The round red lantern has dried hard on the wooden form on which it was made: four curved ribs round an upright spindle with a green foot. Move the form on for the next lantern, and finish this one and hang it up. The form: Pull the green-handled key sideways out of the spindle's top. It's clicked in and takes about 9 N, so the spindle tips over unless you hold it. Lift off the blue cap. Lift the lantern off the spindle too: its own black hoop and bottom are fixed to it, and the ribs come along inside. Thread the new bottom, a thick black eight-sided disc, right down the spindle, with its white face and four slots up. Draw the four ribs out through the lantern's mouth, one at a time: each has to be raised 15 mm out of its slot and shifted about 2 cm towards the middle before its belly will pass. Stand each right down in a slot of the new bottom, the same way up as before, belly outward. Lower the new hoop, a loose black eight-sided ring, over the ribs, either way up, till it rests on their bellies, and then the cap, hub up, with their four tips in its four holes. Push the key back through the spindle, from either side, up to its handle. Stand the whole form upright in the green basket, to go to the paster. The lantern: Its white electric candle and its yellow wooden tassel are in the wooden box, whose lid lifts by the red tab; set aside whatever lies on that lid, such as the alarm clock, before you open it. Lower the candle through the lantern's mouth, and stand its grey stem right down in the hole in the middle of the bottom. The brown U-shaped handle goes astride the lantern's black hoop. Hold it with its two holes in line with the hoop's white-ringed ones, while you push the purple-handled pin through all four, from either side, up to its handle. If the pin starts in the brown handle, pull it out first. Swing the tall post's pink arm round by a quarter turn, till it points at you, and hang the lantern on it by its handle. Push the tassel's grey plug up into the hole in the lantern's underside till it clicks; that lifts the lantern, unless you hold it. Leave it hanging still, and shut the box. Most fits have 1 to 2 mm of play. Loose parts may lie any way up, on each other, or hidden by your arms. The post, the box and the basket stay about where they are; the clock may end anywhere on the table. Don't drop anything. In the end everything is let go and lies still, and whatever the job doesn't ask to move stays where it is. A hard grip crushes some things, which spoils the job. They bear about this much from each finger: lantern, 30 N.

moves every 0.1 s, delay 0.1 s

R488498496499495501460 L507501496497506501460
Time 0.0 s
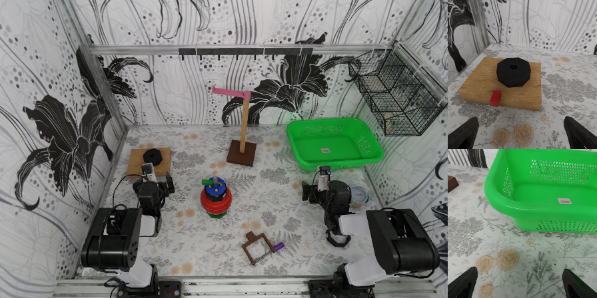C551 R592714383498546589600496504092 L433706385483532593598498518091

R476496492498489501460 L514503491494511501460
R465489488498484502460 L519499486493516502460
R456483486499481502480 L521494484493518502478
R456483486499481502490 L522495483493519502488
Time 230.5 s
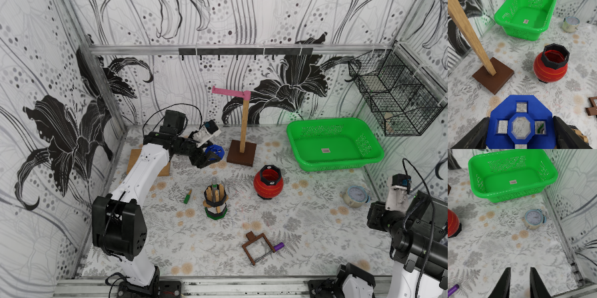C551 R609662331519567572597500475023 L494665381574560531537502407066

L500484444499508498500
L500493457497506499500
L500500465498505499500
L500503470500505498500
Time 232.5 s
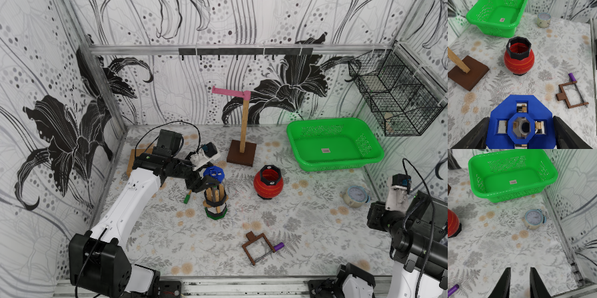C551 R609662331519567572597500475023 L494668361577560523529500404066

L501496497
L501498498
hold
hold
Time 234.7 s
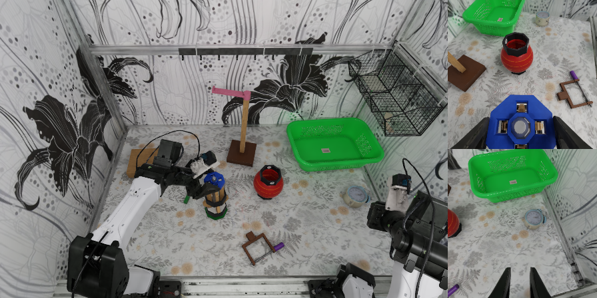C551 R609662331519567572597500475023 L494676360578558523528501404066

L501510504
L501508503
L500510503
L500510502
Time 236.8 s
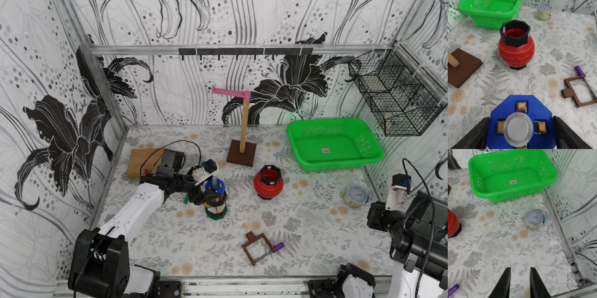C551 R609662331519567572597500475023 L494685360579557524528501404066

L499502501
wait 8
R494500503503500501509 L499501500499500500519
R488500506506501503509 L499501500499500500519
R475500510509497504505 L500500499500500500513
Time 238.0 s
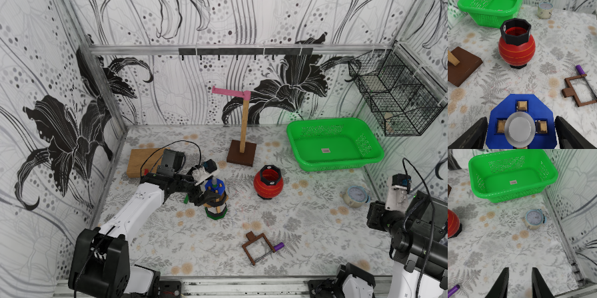C551 R608662332518566573597500476029 L494686360578558524529500404077

R469501512511496505500 L501495498
R472500513512497504500 L501494498502502498500
R475499513511500504500 L497491496
R476498514511501504500 L492488494501502498500
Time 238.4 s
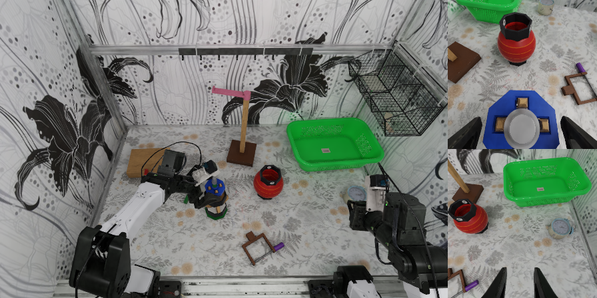C551 R592663335499560580600506497031 L493688360577560523529499404084

R473497515511500505500 L489486492501502498500
R483497513509503504500 L490483493502503498500
R482497514509502504500 L491477493504503497500
R475498514509499504500 L491472493505504496500
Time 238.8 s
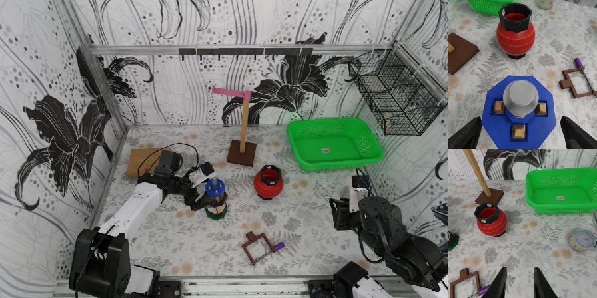C551 R581663337489554584599510506031 L489689358575563521530496405084

R465501514508495503500 L489469493505504495500
R471500512507496503500 L491471494505504495500
R471498513508496503500 L487472495506502495500
R468497513509494504500 L482472496506499495500
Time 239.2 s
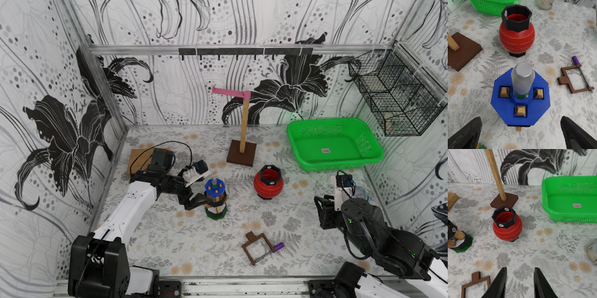C551 R571664339480550584598512517031 L485686357575562522531496405084

R459498513510490504500 L477470498507496496500
R471498511508493503500 L485472499507498496500
R469497510509491503500 L490483502507496496495
R464496509510488504500 L491494506507492495495
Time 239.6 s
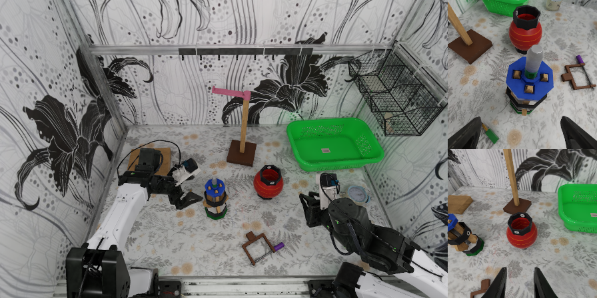C551 R561665342471544585596514526031 L478682357573562528537498407083

R457499509511485504500 L488501509508488495490
R452502509511483504500 L486507510507484496490
R449500509512482505500 L486508513508481497490
R452496508512482505500 L486507514508481498490
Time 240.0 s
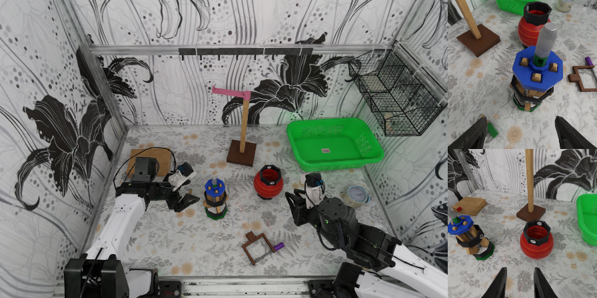C551 R549667345459538583591513539031 L475687357571560537547498412070

R451494507513481506500 L486509515508480498490
R450493507513480507500 L487509516508480498490
R453493506513481507500 L488508515508481498490
R453494507513481507500 L487507515508481498490
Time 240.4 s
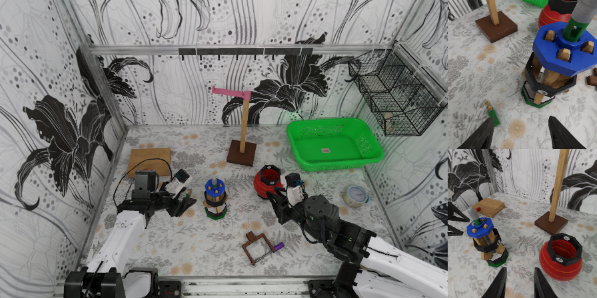C551 R535670348444531577583512555031 L470696357562561550564498423056

R453494507514480507500 L487507516509481498490
R458492507514482507500 L487506515508482499490
R457490506515481508500 L487507515508482499490
R457490505515481508500 L487505516509482499490
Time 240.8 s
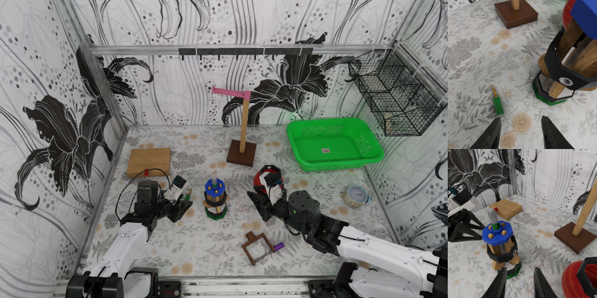C551 R521674352431525568571509570031 L467705358552562559576498436040

R459490505514481507500 L487504515510483498492
R471487502511486507500 L490496515510487498500
R477480501511488507500 L491495516510487498500
R480477501511490508500 L492496516510487498500
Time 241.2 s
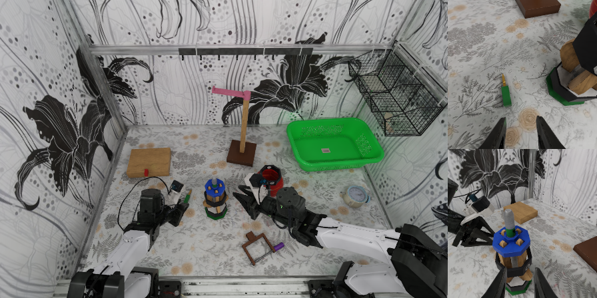C551 R510678353419519556558506581031 L463711359541561568586499449031

R481482503510490506500 L491502513508487499500
R484490503508491504500 L491501512507488499500
R489490501506494504500 L493493513508491499500
R493488500505496504500 L496491512508493498500
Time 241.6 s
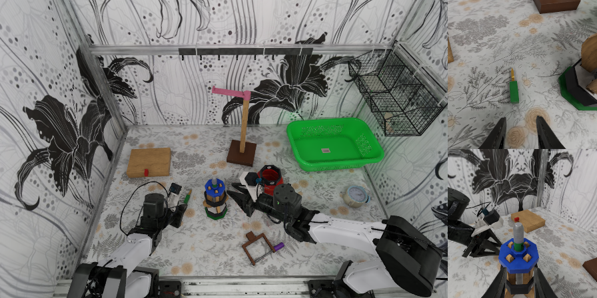C551 R505677354415514551552503585031 L461716359533562571591500458031

R496487499505498503500 L497492510507495498500
R497489500504498503500 L498495508506496499500
R498491501503499502500 L498497507506496499500
R498492501503499502500 L499496507506496499500
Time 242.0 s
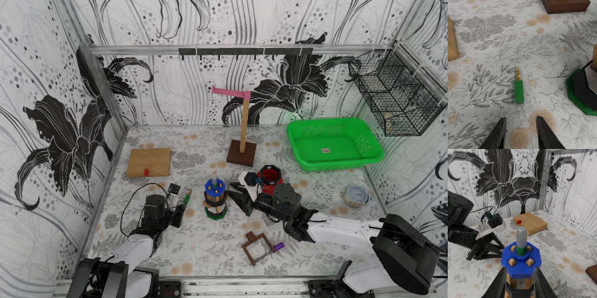C551 R504675354414511549550502587031 L460718360530561573593500462031

R499494501 L499495507506497499500
R499497501 L500491508506498499500
L500489509506499499500
L501488508506499499500
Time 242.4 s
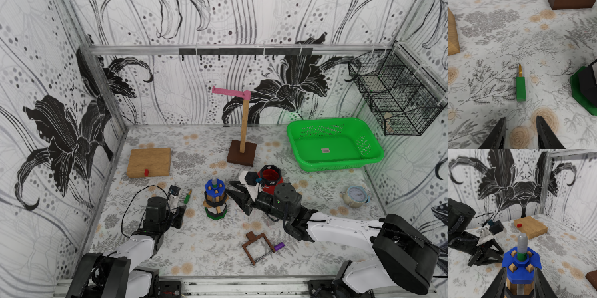C551 R504674354413509549549501587031 L459720360528561574594500465031

L501489507506500499500
L501488507506500499500
L501488507506500499500
L501490506505500499500
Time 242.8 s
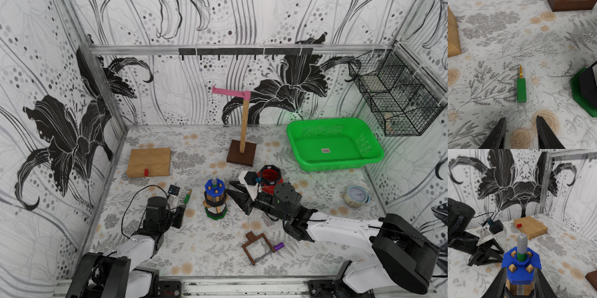C551 R504674354413509549549501587031 L459719360528560575594500465031

L501492505504500499500
L500494503
L500496502
hold
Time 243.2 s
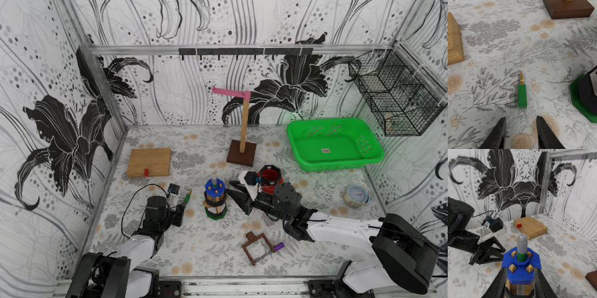C551 R504674354413509549549501587031 L460717362528557577594501465031

hold
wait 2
R492501504 L502504509502497500500
R483501508 L505508518504495499500
R477501511 L506514521503495499500
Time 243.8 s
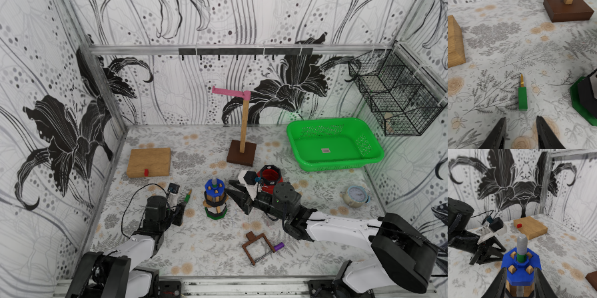C551 R502674356413509549549501587031 L460719363528557577594501466031

R479501511 L505512520504496499500
R481500507 L504504521506496499500
R485499504 L504499519506497499500
R488499503 L504499517505498499500
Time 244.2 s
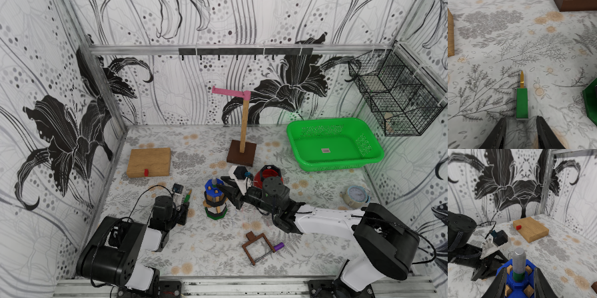C551 R496675360413510548549501587031 L461725366525559577595500469031

R490499502 L503498515504499500500
R491500502 L503501512
R492500502 L503504510
R492501502 L503506509
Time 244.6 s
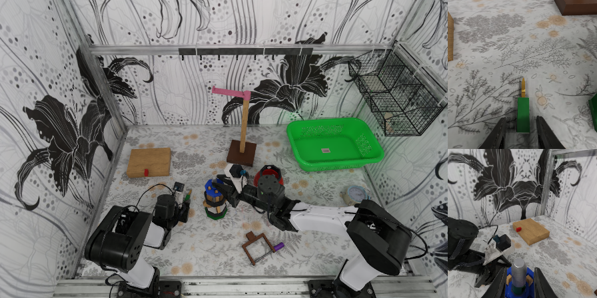C551 R493675361413509548549501587031 L462726369525557579595501470031

R491500502 L503506509500500500500
R493500500 L503502508
R495500498 L503499507
R498501498 L502500505
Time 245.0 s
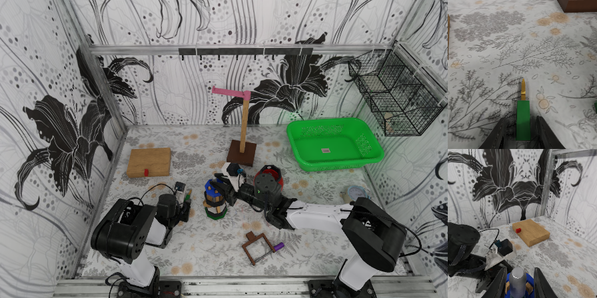C551 R492675362413509548549501587031 L462727371525556579595500470031

R498501498 L501502503
R498501498 L501502503
R498501498 L501502502
hold
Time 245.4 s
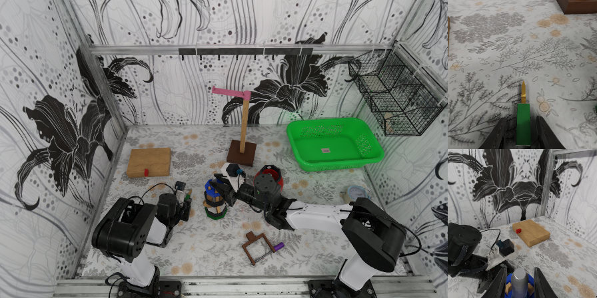C551 R491674362413509548549501587031 L463728371525556579595500470031

hold
hold
hold
R500501500500500500469 L500500500500500501469
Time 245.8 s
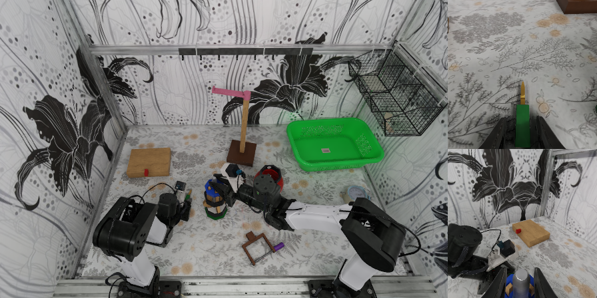C551 R491675362413509549549501587031 L463728371525556579595500470031

R500501499500499500469 L500500500500500501469
R500501499500499500485 L500500500500500500488
R500501499500499500485 L499500500500500500488
R500501499500499500485 L499500500500500500488
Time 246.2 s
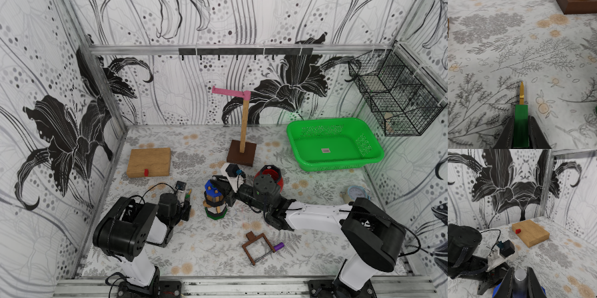C551 R491674362413509549550501587016 L463728371525556579595501470013

L499496494496502501490
L500493489492504502490
L503480483492511501490
L506471478493517501490
L506480477493517501490
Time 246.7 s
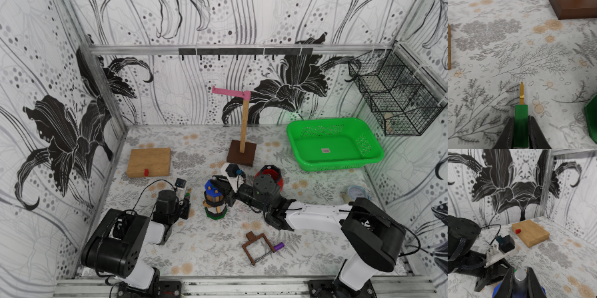C551 R491674362413509549550501587016 L463721371527557578594501466013

L508483473492521501490
L510484470492525500490
L508487474493522500490
L511477474496524499490
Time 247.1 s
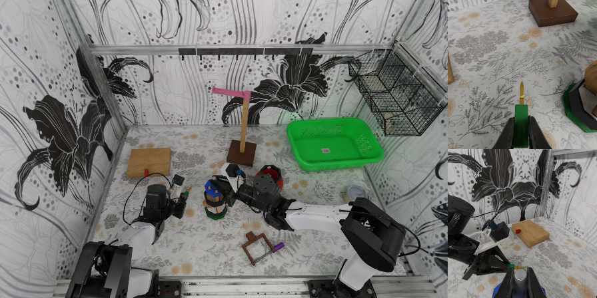C551 R491674362413509549550501587016 L463712367538558572588501452013

L512475471496526499490
L510480474496521498490
L510474474497523498490
L511472471497525498490
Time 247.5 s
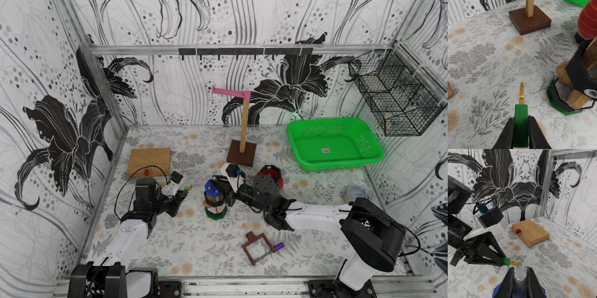C551 R491674362413508549549501587016 L464703363550558564578502437013

L509477475497521497490
L510471473498522497490
L511469469497525497490
L510475474498520497490
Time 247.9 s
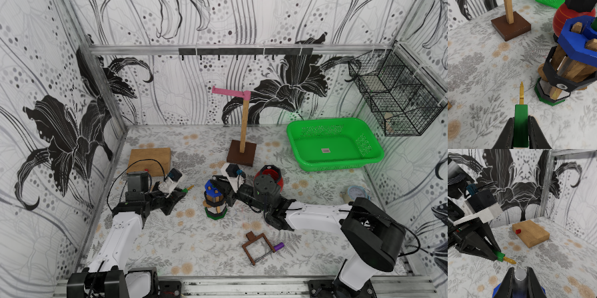C551 R491674362413508549549501587016 L464694360560559554565502424013

L510472473498522496490
L511473467495524495490
L509477473495519495490
L512474475497518495490
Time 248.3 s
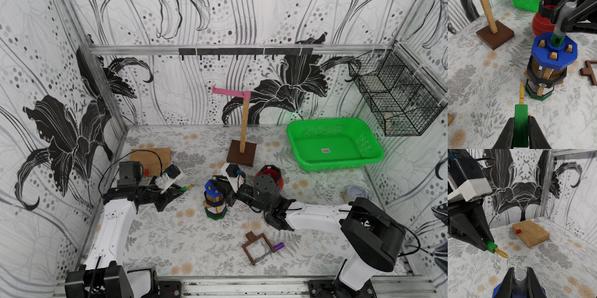C551 R491674362413508549549501587016 L465683357569560542549505413013

L514477474496518495490
L517481483496514495490
L520487490498510494490
L521497491497506494490
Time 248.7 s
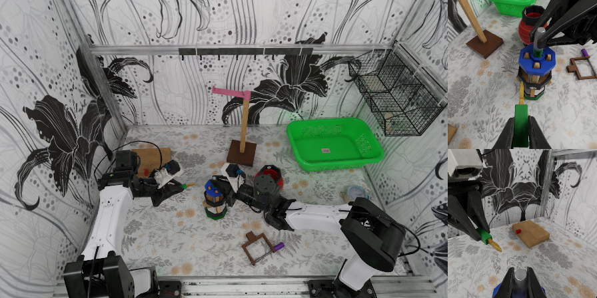C551 R491674362413508549549501587016 L466678355572560534539505408013

L520500493497504494490
L517502495497502494490
L515505496496501494490
L512504495496500495490
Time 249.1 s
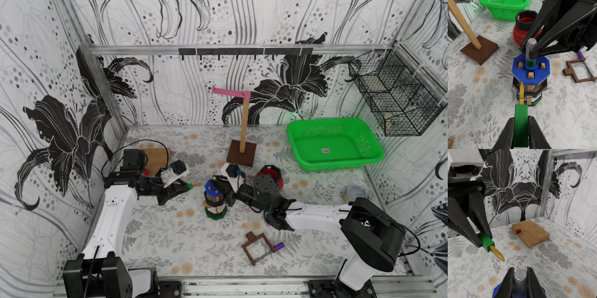C551 R491674362413508549549501587016 L471678355574559531535506406013

L511503495496500495490
L510503495496500496490
L510504494496500496490
L510505494496501497490
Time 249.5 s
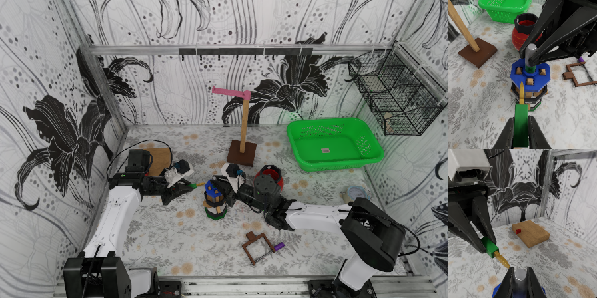C551 R491674362413508549549501587016 L474679356575558531535505406013

L509506493496501497490
L508506492496501498490
L506506492496501498490
L504505492496500498490
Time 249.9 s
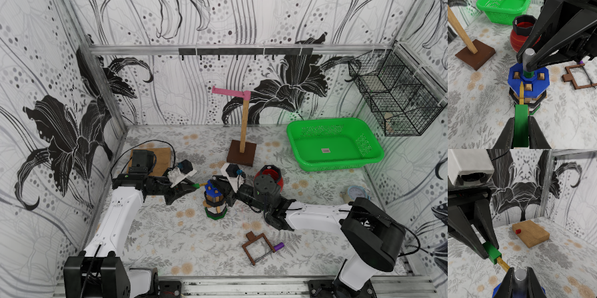C551 R491674362413508549549501587016 L477679356576558530534504406013

L502504492496500498490
L502504492496500498490
L502504491496501498490
L502504491496501498490
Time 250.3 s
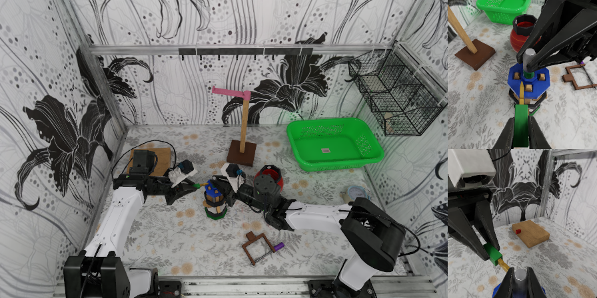C551 R491674362413508549549501587016 L477680357576558530535504406013

L502503492497501498490
L502500493498501498490
L502498494
L502497496
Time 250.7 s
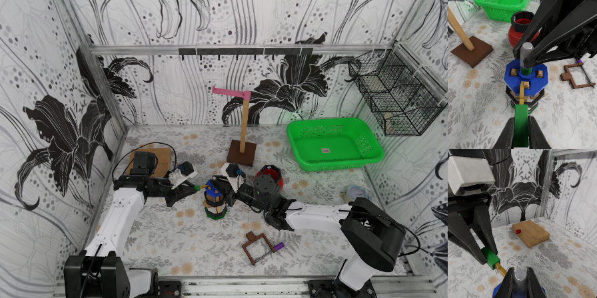C551 R491674362413508549549501587016 L477681355576558529535502406013

L502498497
L502499499
hold
hold
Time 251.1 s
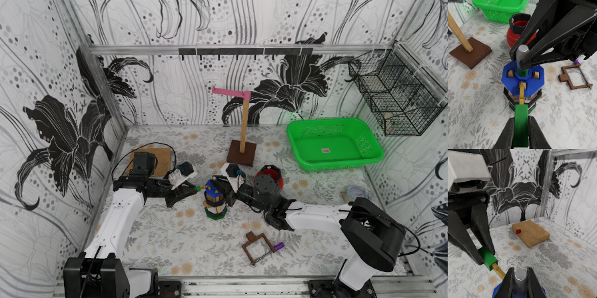C551 R491674362413508549549501587016 L477680355577557528534501406013

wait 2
L501499501
L502498501
L504498502500502500490
L505498504
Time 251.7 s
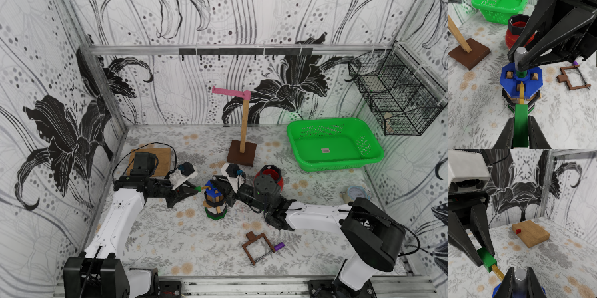C551 R491674362413508549549501587016 L478680354577557528533500406013

L506498506501503501490
L506497508
L504496508
L501494508
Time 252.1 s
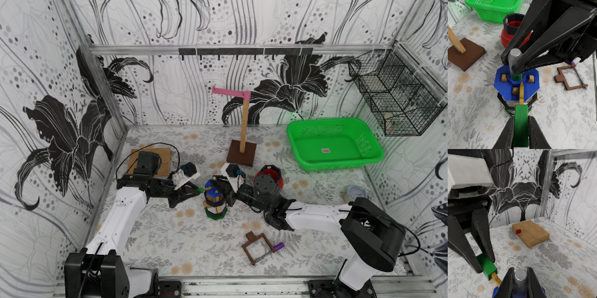C551 R491674362413508549549501587016 L480681354578557524531499405013

L500494508
L500494508
L500494508
L499494509
L499495508
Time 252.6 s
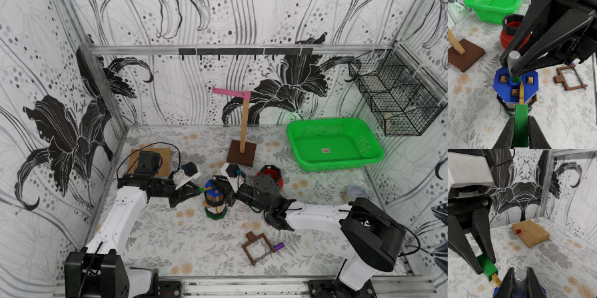C551 R491674362413508549549501587016 L480681354578557524530499405013

L499498505
L499500504
L499500504
L499500504
L499500503
L499500503
L499500503
L499500503
L499500503
L499499503
L499500503
L499500503
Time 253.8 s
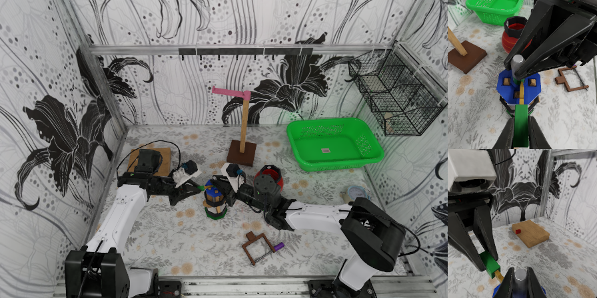C551 R491674362413508549549501587016 L480680355578557525531500405013

hold
L500500497
L500500497
L502500497498501499490
L504500498498502499490
L505500499498502499490
L506500499498503499490
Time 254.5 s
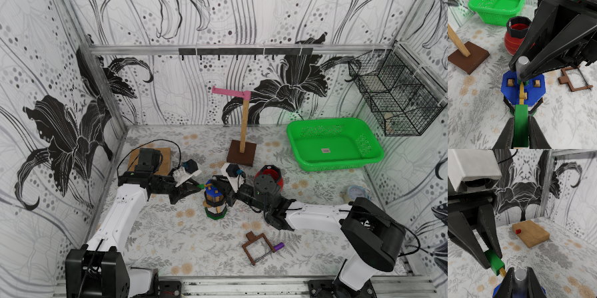C551 R491674362413508549549501587016 L481680357578558525530502405013

L504499499
L503499499
L501499498
L501499497
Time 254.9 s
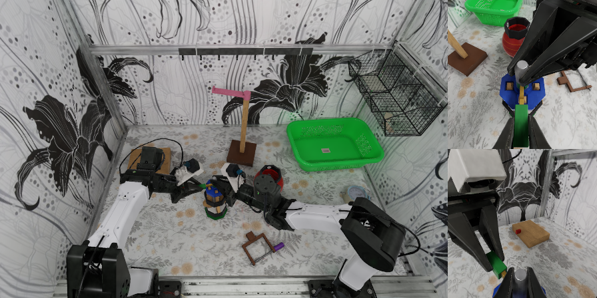C551 R491674362413508549549501587016 L481680357578558524528501404013

L501499497
L502500497
L502500497
L501500497
L501500498
L501499498
L501500497
L501500498
L501500498
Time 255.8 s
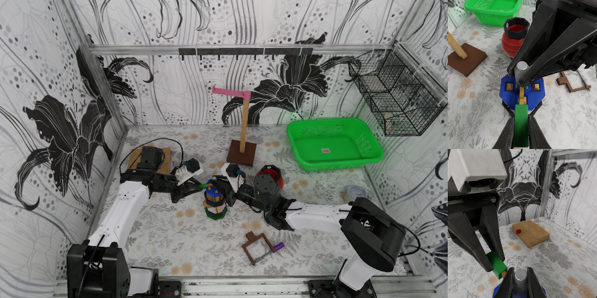C551 R491674362413508549549501587016 L482680357578557523528501404013

L501500498
L502500500500498499490
L504499503500496498490
L506500503501494498490
L507500503502494497490
L507500503503495498490
L508500504502496499490
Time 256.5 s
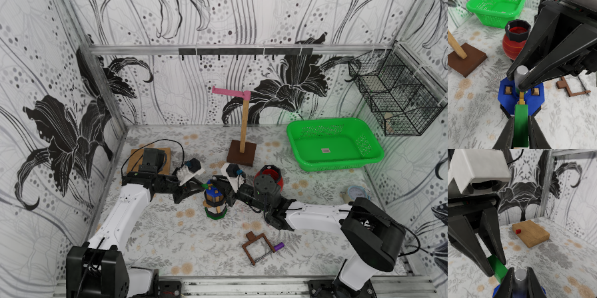C551 R491674362413508549549501587016 L483680357579556525531499405013

L506500504502497500490
L506500504502498500490
L506501504502498500490
L507501504
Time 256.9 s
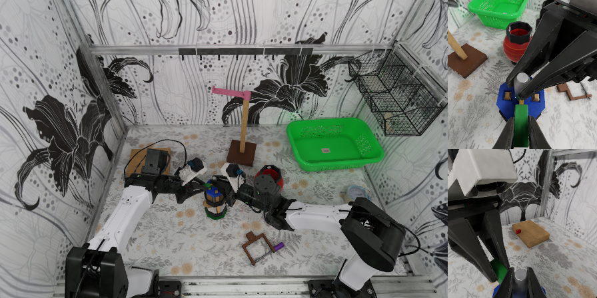C551 R491674362413508549549501587016 L486680357579556526533498406013

L508501503
L506501503
L504501502
L502501502
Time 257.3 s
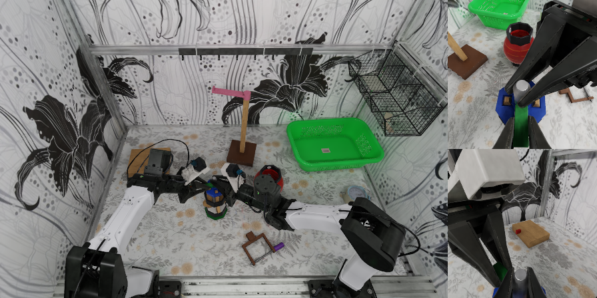C551 R491674362413508549549501587016 L487680358578556527533498406013

L502501502
L502501502
L502501502
L502501501
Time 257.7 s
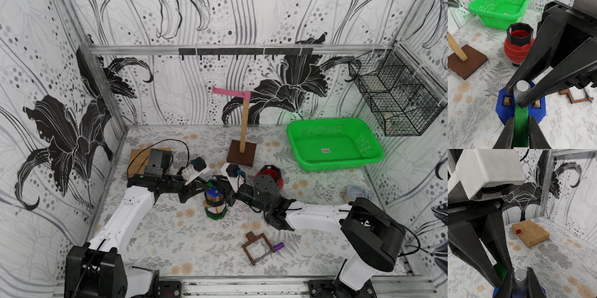C551 R491674362413508549549501587016 L487680358579556527534498406013

hold
hold
hold
hold
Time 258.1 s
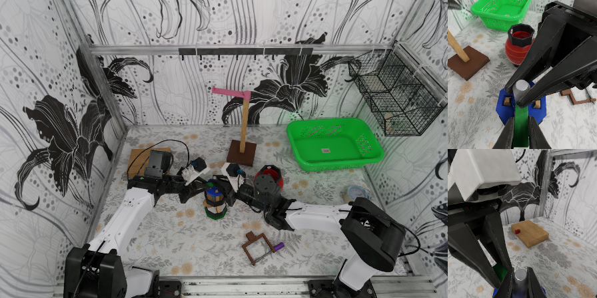C551 R491674362414508550550501587016 L487680358578555529534500406013

hold
L500501500500501500518
L500501500500501500518
L500501500500501500515
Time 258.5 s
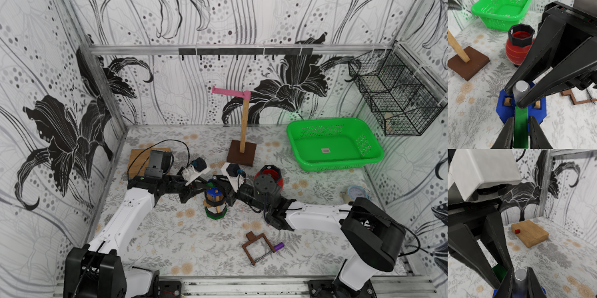C551 R491674362413508549549500587016 L488680358579554529533502406029

L497503499
L496504499
L497504499
L498504497497500501500
L498505495496501501500
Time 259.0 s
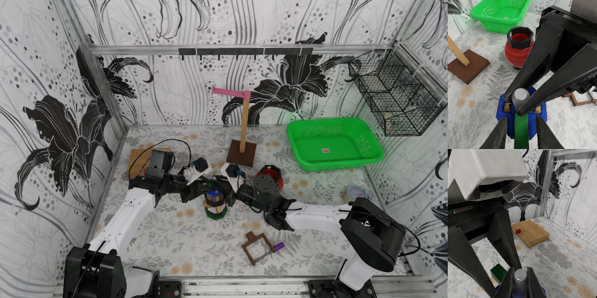C551 R491674362413508549549500587016 L489680359579554528533502406030

L491499491496501501500
L484492489497501500500
L476479491500500500500
L473466493503499499500
